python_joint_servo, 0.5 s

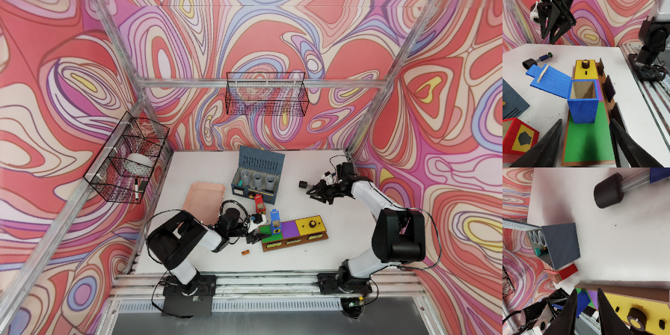R joints -3 91 62 -42 -39 29, 339 -215 124, 29 62 -73, -32 -65 -69, 25. L joints -40 95 19 53 38 15, 197 -3 81, 15 -94 -31, -99 -16 0, 57. Camera -121 64 886, 64 -1 -77, -1 -100 0
right.servo_j([-0.046, 1.591, 1.078, -0.730, -0.688, 0.505])
right.gripper.move(0.025)
left.servo_j([-0.706, 1.651, 0.331, 0.926, 0.670, 0.262])
left.gripper.move(0.057)

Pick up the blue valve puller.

right.servo_j([-0.102, 1.873, 1.454, -1.014, -0.455, 1.160])
right.gripper.move(0.035)
left.servo_j([-0.706, 1.649, 0.330, 0.926, 0.670, 0.262])
